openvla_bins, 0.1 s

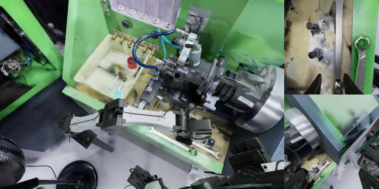R 286 166 367, 77 1 64, 32 87 -39, 95. L 226 202 785, 35 42 84, -46 86 -23, 39. Camera 853, 0 -41 -91

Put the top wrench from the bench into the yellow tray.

128 128 128 128 128 128 255 128 128 128 128 128 128 106
